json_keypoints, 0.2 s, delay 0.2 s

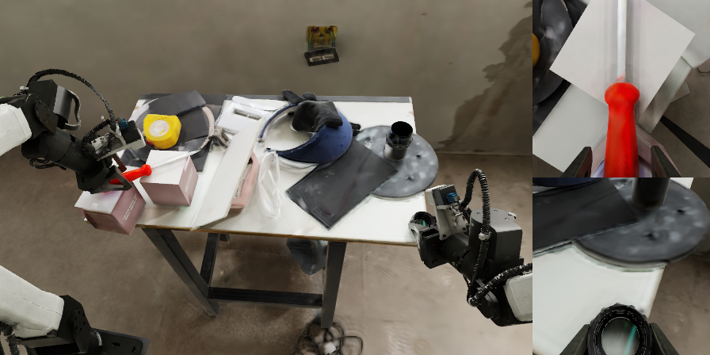R 337 -231 18, 74 40 -55, 47 -88 0, 45. L 314 378 110, 24 -34 -91, -82 -58 0, 46. Camera -58 -43 710, 55 17 -82, 18 -98 -9
{"right": {"points": [248.3, -278.1, 83.7, 321.6, -202.0, 18.2, 352.3, -259.2, 18.2]}, "left": {"points": [284.3, 419.0, 219.2, 286.7, 359.3, 110.1, 340.5, 397.3, 110.3]}}

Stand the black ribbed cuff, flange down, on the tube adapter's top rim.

{"right": {"points": [249.8, -277.9, 84.4, 324.4, -204.1, 19.0, 352.6, -256.5, 19.0]}, "left": {"points": [283.3, 418.4, 221.0, 285.8, 358.6, 111.6, 340.4, 397.9, 112.1]}}
